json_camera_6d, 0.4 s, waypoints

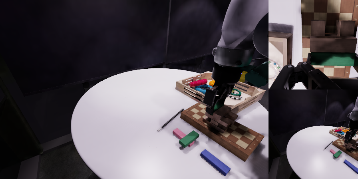R 293 66 471, 4 87 49, -84 30 -46, 74. Camera 387, -4 -87 -49
{"arm": {"position": [0.293, 0.066, 0.471], "rotation": [0.548, 0.391, -0.740, -0.835, 0.299, -0.461], "gripper": 0.074}}

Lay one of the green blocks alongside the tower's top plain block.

{"arm": {"position": [0.293, 0.066, 0.471], "rotation": [0.537, 0.388, -0.749, -0.842, 0.298, -0.450], "gripper": 0.088}}
